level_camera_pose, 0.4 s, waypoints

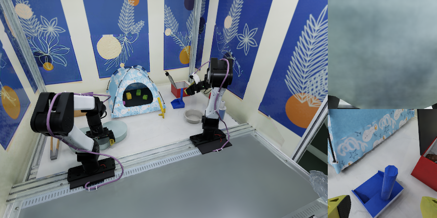R 163 523 1054, -74 46 49, 52 -6 85, 65. L -314 634 622, 5 99 -9, 92 -1 40, 85. Camera 670, 0 55 84, 100 0 0
R541631513426546549552494585065 L422659405505599491592499540085

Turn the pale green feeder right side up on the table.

R540631511424546546552498586065 L418660415494599514591500542085
